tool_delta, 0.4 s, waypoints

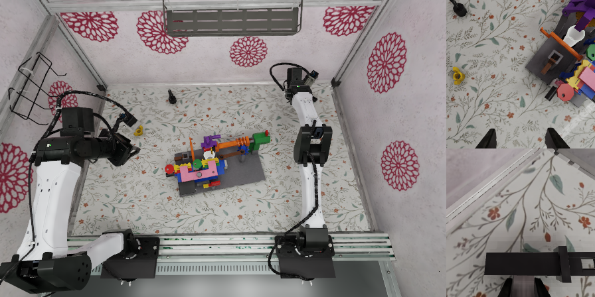R 357 866 693, 50 70 51, 71 1 -71, 15. L -298 647 325, 33 83 45, 77 5 -64, 43. Camera 905, -1 90 44, 100 2 0

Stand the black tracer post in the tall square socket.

R498490491505497503485 L530511516504514544497
